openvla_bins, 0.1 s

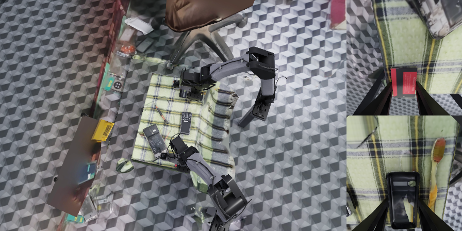R 94 -111 1377, -22 25 95, 22 -93 29, 58. L 50 233 1270, -6 30 95, 21 -93 30, 46. Camera 1296, 0 -30 -95

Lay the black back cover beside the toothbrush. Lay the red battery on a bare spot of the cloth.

128 128 128 128 128 128 188 128 128 128 127 128 128 167
